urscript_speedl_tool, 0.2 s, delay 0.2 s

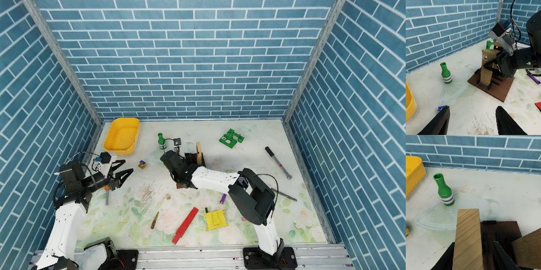R -109 777 520, -15 51 85, 98 0 17, 41. L -302 688 409, 68 27 69, 72 -1 -70, 55. Camera 914, 0 77 64, 100 0 0

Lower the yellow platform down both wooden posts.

speedl(in_tool([-0.009, 0.001, -0.066, 0.00, 0.00, 0.00]), a=5) # right
rq_move(138) # right
speedl(in_tool([0.000, 0.000, 0.000, 0.00, 0.00, 0.00]), a=5) # left
rq_move(99) # left
